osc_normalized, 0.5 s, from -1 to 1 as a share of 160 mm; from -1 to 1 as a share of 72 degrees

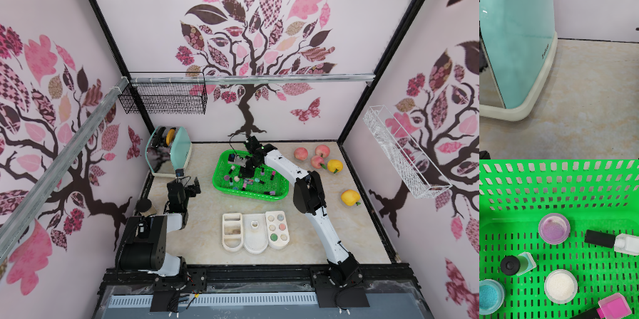R 462 60 74, 13 50 -85, 98 -22 2, 42. L 392 323 118, 94 9 -32, 10 -100 0, 94. Camera -132 65 887, 64 0 -76, -1 -100 -1

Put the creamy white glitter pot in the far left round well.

[0.000, 0.001, -0.005, -0.002, 0.000, 0.004, 0.10, 0.000, 0.000, 0.000, 0.000, 0.000, 0.000, -1.00]
